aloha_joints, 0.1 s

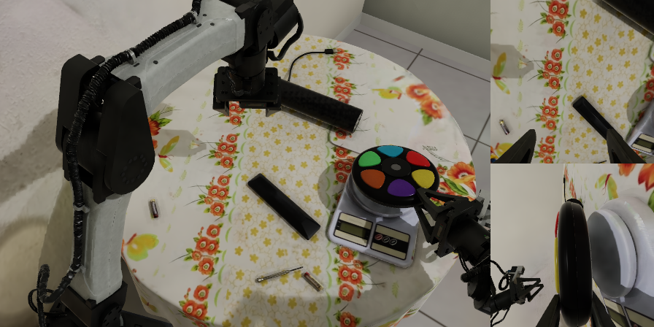R joints -13 94 18 53 -51 73, 342 -214 97, 74 63 -25, -20 -14 -97, 29. L joints -23 114 111 -76 -8 -35, 400 129 179, 23 5 -97, 23 -97 0, 69. Camera -120 -2 719, 59 15 -80, 26 -97 0
[-0.394, 1.993, 1.941, -1.321, -0.133, -0.608, 0.74, -0.227, 1.637, 0.313, 0.924, -0.892, 1.280, 0.31]

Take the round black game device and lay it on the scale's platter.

[-0.394, 1.993, 1.941, -1.321, -0.133, -0.608, 0.74, -0.225, 1.762, 0.292, 1.102, -0.890, 1.281, 0.16]
